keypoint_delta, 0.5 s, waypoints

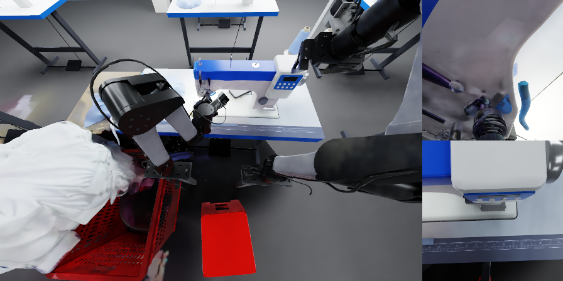R 291 243 338, 5 89 46, 100 0 -10, 92. L -32 439 422, 5 10 99, 61 78 -11, 22. Camera 561, -3 91 41, 100 3 0

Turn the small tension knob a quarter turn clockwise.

R500500500 L501501500474506500528499499
